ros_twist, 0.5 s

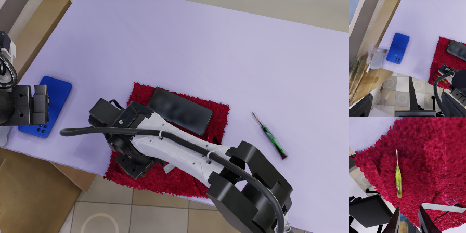R 226 66 52, -1 -2 -100, 73 -68 0, 23. L 280 274 300, 46 -1 -89, -1 -100 0, 92. Camera -6 2 946, 36 -1 -93, -2 -100 0

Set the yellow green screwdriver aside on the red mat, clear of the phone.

right_twist: {linear: {x: -0.002, y: 0.029, z: -0.018}, angular: {x: 0.02, y: -0.01, z: 0.01}}
right_gripper: {position: 0.022}
left_twist: {linear: {x: 0.000, y: 0.000, z: 0.000}, angular: {x: 0.00, y: 0.00, z: 0.00}}
left_gripper: {position: 0.092}
